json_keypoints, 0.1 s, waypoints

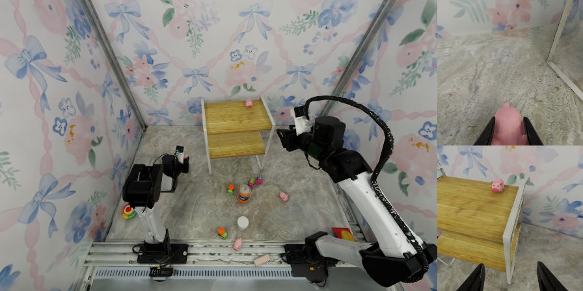R 348 -174 386, 87 33 -37, 36 -93 3, 53. L 455 261 49, 89 -25 -39, -26 -96 1, 26. Camera -126 75 878, 63 0 -78, 0 -100 0
{"right": {"points": [243.7, -212.7, 430.5, 334.9, -139.6, 385.1, 361.3, -207.9, 387.2]}, "left": {"points": [348.9, 290.9, 96.6, 449.1, 239.1, 49.4, 461.3, 283.7, 49.1]}}

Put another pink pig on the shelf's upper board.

{"right": {"points": [229.6, -231.9, 358.6, 311.4, -149.6, 310.7, 346.1, -214.8, 315.0]}, "left": {"points": [350.3, 290.8, 158.1, 453.7, 250.9, 111.1, 459.1, 270.1, 110.9]}}
